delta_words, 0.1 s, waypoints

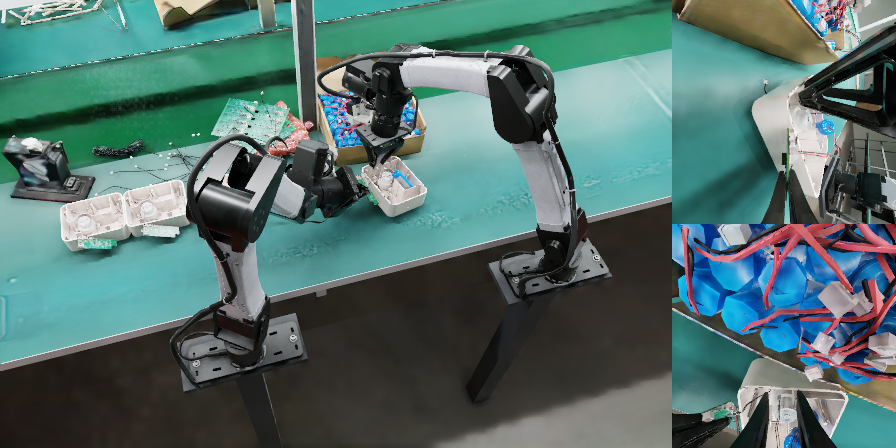R 91 942 825, -9 99 -8, 81 12 57, 21. L 59 949 747, 70 53 47, 59 -80 2, 2. Camera 1004, 0 82 57, 100 0 0

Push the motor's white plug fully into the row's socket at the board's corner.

R right 4 up 4 near 5 tipaway 1 close 1 L right 1 near 1 tipaway 0 close 2
